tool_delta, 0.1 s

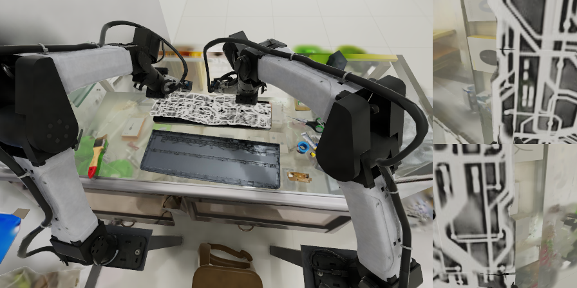R 80 486 434, 7 90 42, 14 -43 89, 9. L -208 495 481, 7 90 42, -12 43 -90, 9. Camera 550, -4 89 46, 100 5 0

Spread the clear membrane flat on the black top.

R500496514501499500491 L500505508499499500491
